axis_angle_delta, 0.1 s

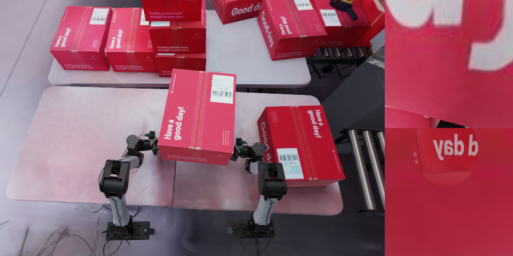R 376 -151 166, 15 99 2, 99 -15 -5, 0. L 407 100 170, 11 -99 2, -99 -11 6, 0. Camera -17 0 1248, 42 -1 -91, -1 -100 1

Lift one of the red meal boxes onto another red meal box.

right position: 0.8 -0.3 -2.5; rotation: 0.05 0.80 -0.59 5.1
left position: -1.0 0.3 -2.1; rotation: -0.12 0.84 0.53 3.1
